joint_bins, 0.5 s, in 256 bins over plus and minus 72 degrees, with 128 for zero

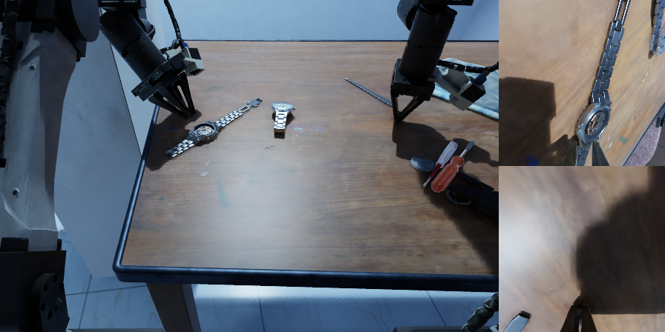R joints -4 132 104 -63 0 107, 437 -261 13, -1 0 -100, -93 37 1, 5. L joints 1 145 123 -89 35 33, 414 142 34, -28 -58 -76, -32 -69 65, 13. Camera -107 37 377, 74 -1 -67, -1 -100 1

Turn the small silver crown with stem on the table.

128 128 128 128 128 128 0 128 128 128 128 128 128 35
